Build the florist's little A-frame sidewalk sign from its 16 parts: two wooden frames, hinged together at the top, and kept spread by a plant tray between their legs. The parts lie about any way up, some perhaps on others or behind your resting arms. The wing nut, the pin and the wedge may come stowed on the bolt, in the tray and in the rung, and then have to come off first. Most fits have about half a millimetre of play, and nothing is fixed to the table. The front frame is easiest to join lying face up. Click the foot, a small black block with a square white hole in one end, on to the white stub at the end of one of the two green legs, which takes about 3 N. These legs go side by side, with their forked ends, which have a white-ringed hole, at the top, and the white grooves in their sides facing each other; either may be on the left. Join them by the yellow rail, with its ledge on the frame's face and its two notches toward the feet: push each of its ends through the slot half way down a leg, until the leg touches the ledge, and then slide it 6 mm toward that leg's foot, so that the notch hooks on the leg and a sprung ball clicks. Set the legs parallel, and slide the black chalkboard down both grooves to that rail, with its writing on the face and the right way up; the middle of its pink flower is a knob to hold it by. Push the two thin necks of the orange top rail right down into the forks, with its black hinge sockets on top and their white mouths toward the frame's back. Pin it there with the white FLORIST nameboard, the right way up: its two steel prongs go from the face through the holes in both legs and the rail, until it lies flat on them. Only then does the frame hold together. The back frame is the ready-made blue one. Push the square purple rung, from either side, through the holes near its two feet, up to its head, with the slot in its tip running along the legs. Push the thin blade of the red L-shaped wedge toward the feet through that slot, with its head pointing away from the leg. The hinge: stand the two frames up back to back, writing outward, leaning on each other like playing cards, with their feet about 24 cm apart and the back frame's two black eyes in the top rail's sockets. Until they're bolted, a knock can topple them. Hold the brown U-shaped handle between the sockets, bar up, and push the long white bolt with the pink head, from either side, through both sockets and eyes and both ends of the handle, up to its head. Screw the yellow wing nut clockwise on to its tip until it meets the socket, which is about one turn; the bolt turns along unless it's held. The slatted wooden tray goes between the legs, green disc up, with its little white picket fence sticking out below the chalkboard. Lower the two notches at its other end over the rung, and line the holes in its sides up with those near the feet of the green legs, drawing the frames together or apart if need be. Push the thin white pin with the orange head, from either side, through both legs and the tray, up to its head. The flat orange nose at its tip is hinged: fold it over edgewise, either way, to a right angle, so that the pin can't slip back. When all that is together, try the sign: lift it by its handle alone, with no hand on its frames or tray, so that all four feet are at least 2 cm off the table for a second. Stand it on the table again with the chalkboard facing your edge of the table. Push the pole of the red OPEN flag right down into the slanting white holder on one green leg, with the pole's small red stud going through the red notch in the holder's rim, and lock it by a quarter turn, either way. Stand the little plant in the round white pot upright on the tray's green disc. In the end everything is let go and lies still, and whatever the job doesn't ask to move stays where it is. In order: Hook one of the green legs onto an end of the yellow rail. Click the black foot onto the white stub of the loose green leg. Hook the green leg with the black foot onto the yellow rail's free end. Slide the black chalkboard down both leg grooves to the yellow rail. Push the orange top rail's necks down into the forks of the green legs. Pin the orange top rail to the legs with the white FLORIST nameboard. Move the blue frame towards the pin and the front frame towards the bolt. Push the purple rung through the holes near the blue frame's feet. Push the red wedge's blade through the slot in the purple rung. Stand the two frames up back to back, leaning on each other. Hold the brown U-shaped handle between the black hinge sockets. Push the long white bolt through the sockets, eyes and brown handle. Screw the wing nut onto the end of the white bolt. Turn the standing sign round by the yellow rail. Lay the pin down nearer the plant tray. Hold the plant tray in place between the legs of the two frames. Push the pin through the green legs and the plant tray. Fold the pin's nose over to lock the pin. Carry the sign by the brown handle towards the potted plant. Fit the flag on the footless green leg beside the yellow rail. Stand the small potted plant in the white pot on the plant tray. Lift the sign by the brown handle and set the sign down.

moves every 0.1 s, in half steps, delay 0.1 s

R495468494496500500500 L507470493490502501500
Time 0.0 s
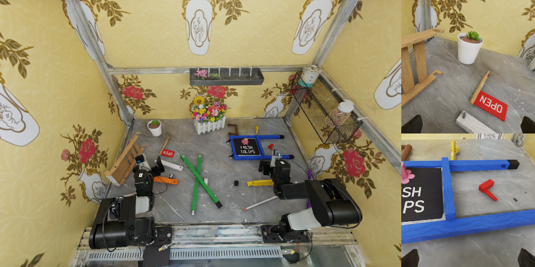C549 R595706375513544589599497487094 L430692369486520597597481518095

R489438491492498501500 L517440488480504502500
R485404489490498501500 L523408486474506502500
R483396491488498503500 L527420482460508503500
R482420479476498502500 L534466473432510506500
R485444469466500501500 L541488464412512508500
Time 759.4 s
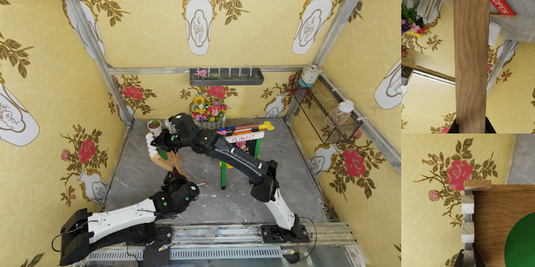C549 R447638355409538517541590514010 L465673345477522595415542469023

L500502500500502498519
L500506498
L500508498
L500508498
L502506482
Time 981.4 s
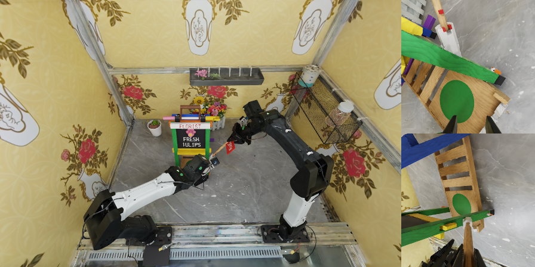C549 R531664377441579516576562478011 L497686351524574563549547426029

R498504500500498502490
R496504500502496502490
R494506499
R492508499504494502490
R492508499504494502490
R492508499504496502490
R492506499
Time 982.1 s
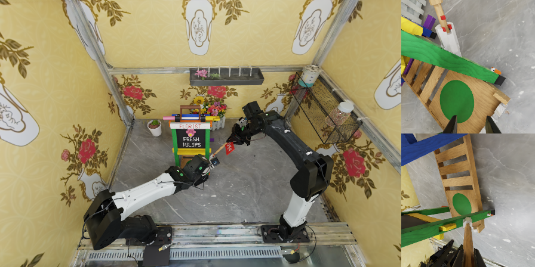C549 R530665377440578516575562478011 L497686351524574563549547426029

R492506499
R494506499
R494506499
R494504499
R494506499
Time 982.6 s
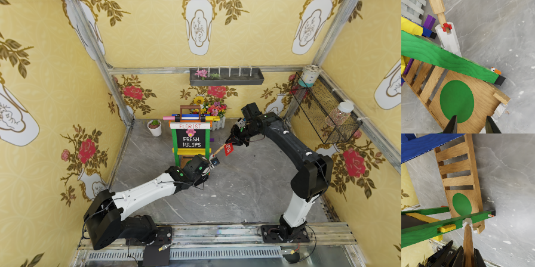C549 R529666376439578516575563480011 L497686351524574563549547426029

R494506499
R494506499
R494506499
R494506499
R494506499
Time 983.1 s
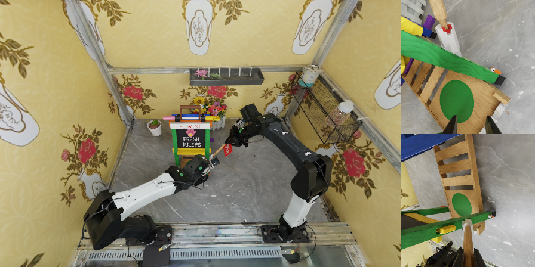C549 R528667376439578516575563480011 L497686351524574563549547426029

R494506499
R494506499
R494506499
R494506499
R494506499
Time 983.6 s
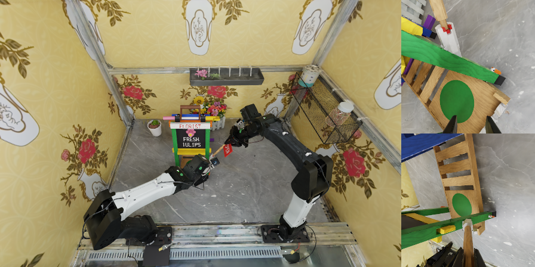C549 R528667376439578516575563480011 L497686351524574563549547426029

R494506501
R494506501
R494506501
R494506501
R494506501
R496506500
R496506500
R496504500
R496504500
R494506501504494502490
R494506501508490501490
R494506501512484503490
R492506501516480505490
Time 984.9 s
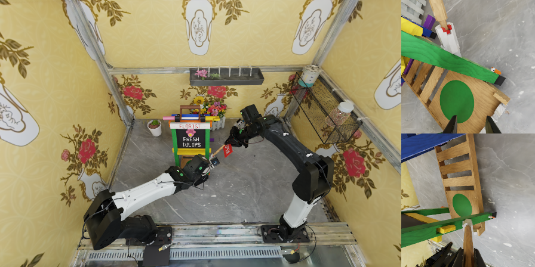C549 R528667376439577518575564482010 L497686351524574563549547426029

R492506503519476506490
R494508503521472506490
R494508505521470508490
R496506504523470508490
R496506504517476507490
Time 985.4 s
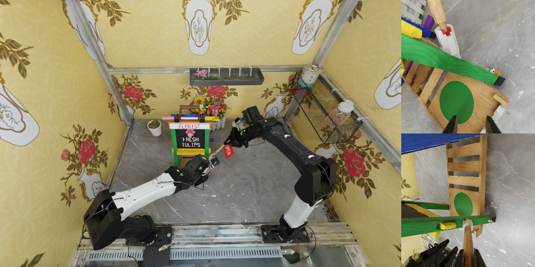C549 R527667376434573518574567499011 L497686351524574563549547426029

R496506502510484503490
R498506502506490501490
R498508502502492502490
R498508502502494502490
R500508504
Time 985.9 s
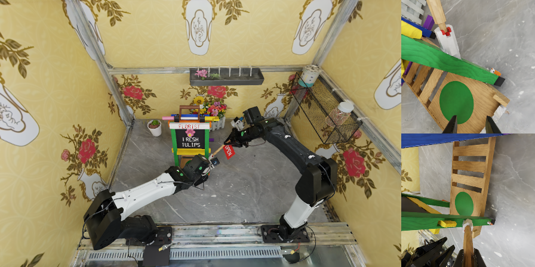C549 R527667376432571518573568508011 L497686351524574563549547426029

R500508502
R500508504
R500508502
R500506502
R500508502
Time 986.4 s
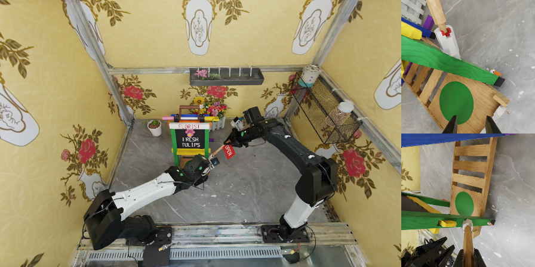C549 R527667376431570518572568509011 L497686351524574563549547426029

R500508502
R500508502
R500504502506492501490
R498498500514486503490
R498498500523476506490
R498500500529470508490
R498500500533464509490
R498500500535460511490
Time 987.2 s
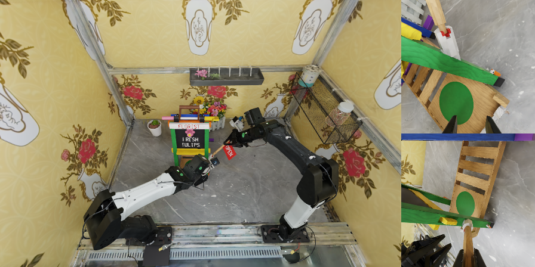C549 R527667375427567517569569523011 L497686351524574563549547426029

R498498500537458511490
R498498500539456511490
R498498500539456513490
R498500500539454513490
R498500500537454515490
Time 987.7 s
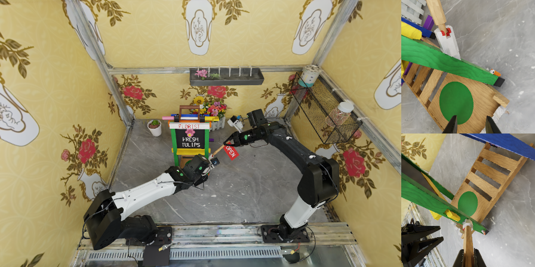C549 R526666375420559513556564553011 L497686351524574563549547426029

R498500500537454515490
R498500500537454515490
R498498500539456513490
R498498498539456513490
R500498500539456513490
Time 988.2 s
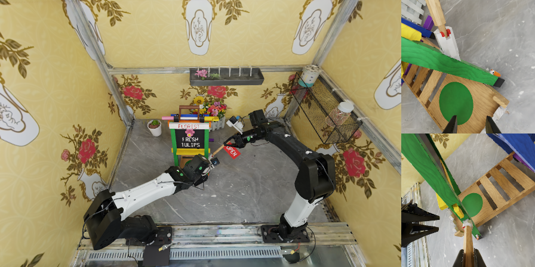C549 R526666375413550503533553578011 L497686351524574563549547426029

R500498500537458511490
R502498500535460511490
R504498500533464509490
R504498500529468510490
R504498500523474508490
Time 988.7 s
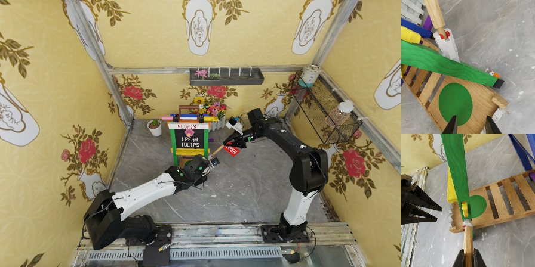C549 R526666375411544492510537592011 L497686351524574563549547426029

R504498500517480507490
R504498500510488505490
R506498501504492504490
R504500502
R504500504
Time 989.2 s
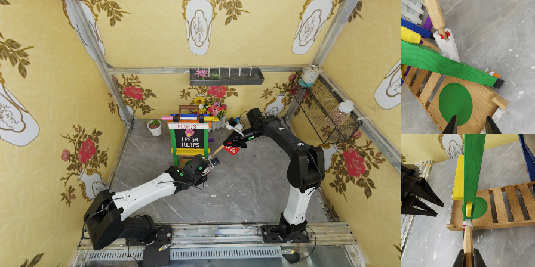C549 R525666374411543488500527596011 L497686351524574563549547426029

R504500504
R504500504
R504498502
hold
hold
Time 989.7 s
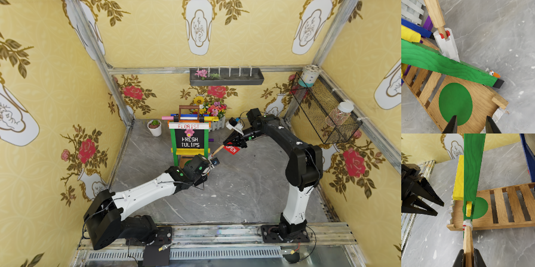C549 R526666375410542486498528596011 L497686351524574563549547426029

hold
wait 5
R500498500500502500522
R500498500500502500522
R500498500500500500518
hold
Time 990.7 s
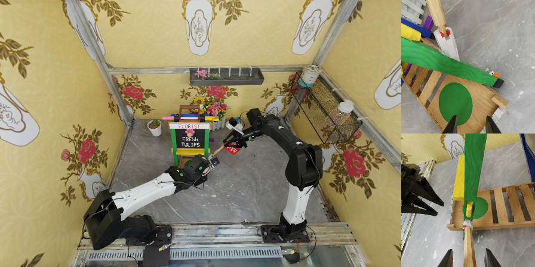C549 R526666375410542486498528596031 L497686351524574563549547426029

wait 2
R508494499 L471494486499494494500
R516490501 L443486473501490488500
R528484504 L410488454500482482500
R541482505 L387494444498476480500
R554478503 L378514458494474482500
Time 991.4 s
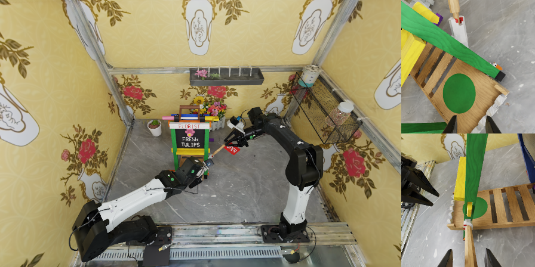C549 R528664376410542487499527596031 L490682347526570566555545430029

R562476499 L375532475489474485500
R562474495 L368546501485476485514
R557476489494496501500 L369550515483480485514
R537486483494496501500 L369542519491488485517
R516494479492496501500 L381530512498498482510
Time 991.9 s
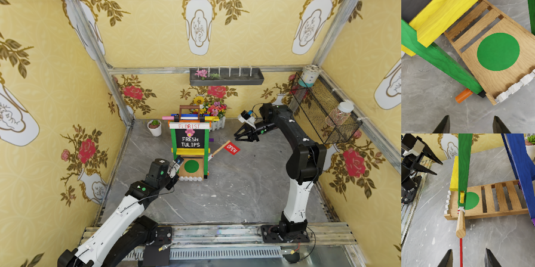C549 R540659379410543490501525597031 L460683348517569570577536447045

R504500482494496501500 L395516519510502481515
R499500486496496502500 L413500534522504480510
R497500488 L438498572528504479515
R497500490 L451500605528500479510
R497500492 L459510632530492477516
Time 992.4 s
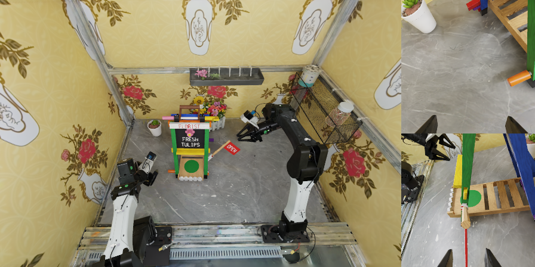C549 R542658378410543489500526597031 L434687355513564575588528461069

R497500494 L455506648534484477511
R498500496 L447502655540474476516
L442496660546470476510
L445484657548468478508
L451472655549468482500
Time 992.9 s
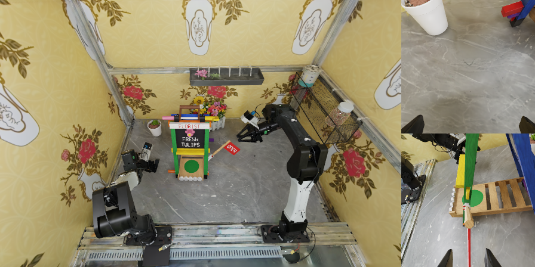C549 R542658377410542488499526596031 L426701380514558580595514473092

L461460650547470486500
L470458643545472488500
L478472634541472486500
L481488626539470485500
L486502612535472483500
